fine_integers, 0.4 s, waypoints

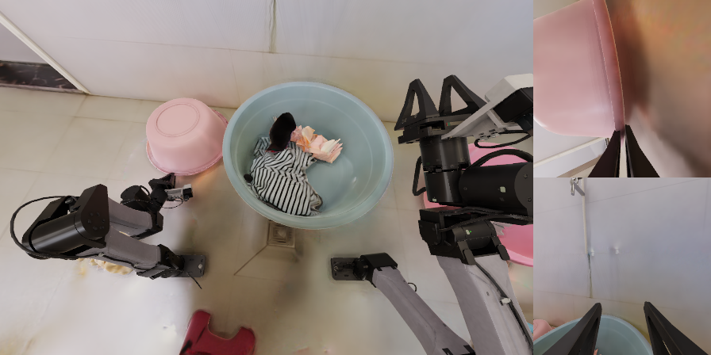R 317 -277 493, 93 13 33, 14 -99 0, 57. L 330 393 34, 91 -9 -40, -39 6 -92, 7. Camera 56 -3 728, 37 2 -93, 2 -100 -1
31669,-27663,49279,-17458,-1125,-24715,5666,32981,39295,3363,-14186,16034,-10335,744

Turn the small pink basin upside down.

31656,-27664,49291,-17440,-1124,-24728,5730,32730,39131,3054,-14488,16075,-10486,0
